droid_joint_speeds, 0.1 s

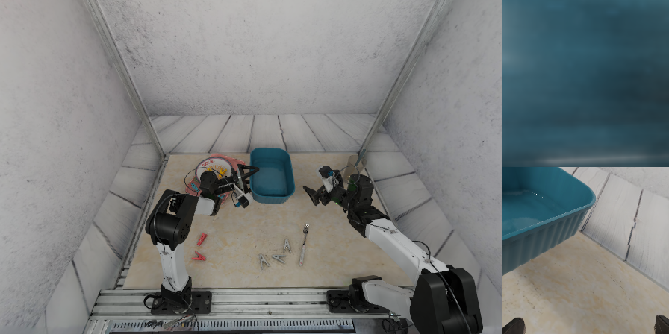R joints 9 67 39 9 -23 -24, 360 -183 241, 81 52 -29, 58 -77 26, 93. L joints -17 112 52 74 59 77, 384 41 241, 23 -96 14, 3 -13 -99, 74. Camera -139 59 879, 67 0 -74, 0 -100 -1

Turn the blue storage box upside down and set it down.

[-0.02, 0.23, -0.10, 0.72, -0.29, -0.39, 0.00, 0.07, -0.08, 0.05, 0.06, 0.05, -0.23, 0.42]
